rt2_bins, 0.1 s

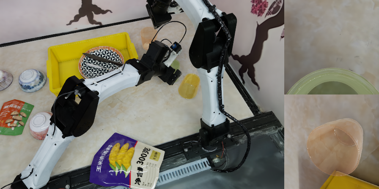R 502 -252 185, 38 4 -92, -92 -9 -39, 45. L 334 -279 65, 32 -72 -62, -92 -40 0, 91. Camera -112 -12 711, 48 -15 -87, -29 -96 0

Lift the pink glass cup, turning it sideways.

0 128 128 128 128 128 128 129 126 131 134 129 129 128 2
